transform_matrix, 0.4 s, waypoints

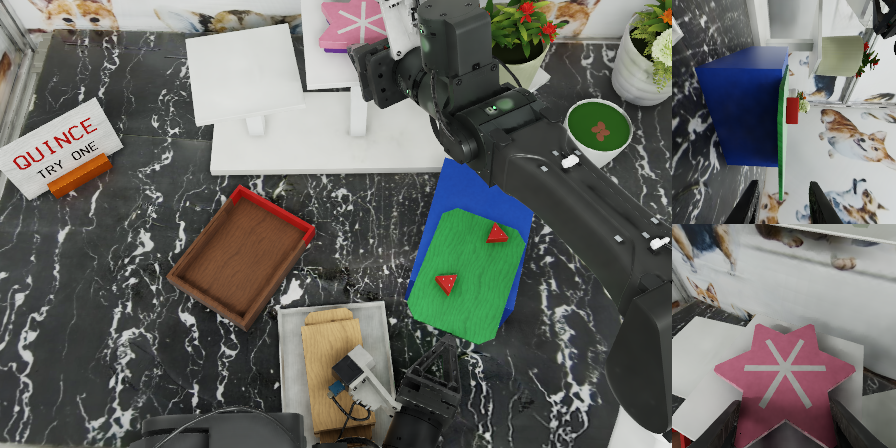R 517 -32 256, 81 42 -42, 47 -88 3, 65. L 183 -117 87, 92 -39 -5, 5 -1 100, 35. Camera -17 6 836, 44 1 -90, 2 -100 -1
right matrix: 0.355 0.474 0.806 0.517 0.218 -0.880 0.421 -0.032 0.909 0.026 -0.416 0.256; gripper: 0.065
left matrix: 0.386 0.051 0.921 0.183 0.922 -0.014 -0.386 -0.117 -0.006 0.999 -0.052 0.087; gripper: 0.035

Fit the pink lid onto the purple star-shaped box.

right matrix: 0.374 0.474 0.797 0.519 0.227 -0.880 0.417 -0.031 0.899 0.025 -0.436 0.243; gripper: 0.050
left matrix: 0.386 0.051 0.921 0.183 0.922 -0.014 -0.386 -0.117 -0.007 0.999 -0.052 0.087
